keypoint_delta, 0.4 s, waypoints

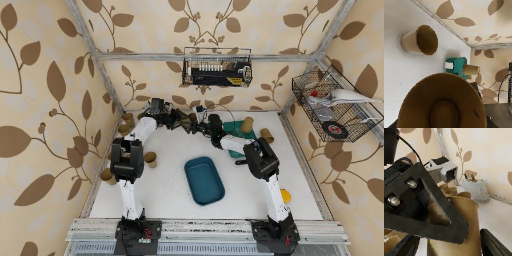R -41 704 619, -87 6 48, 47 38 80, 75. L -52 704 626, 74 53 42, 55 -83 8, 66. Camera 883, 0 78 63, 100 0 0

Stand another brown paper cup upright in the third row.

R501499499498498496503500504 L499504500494510500501496499
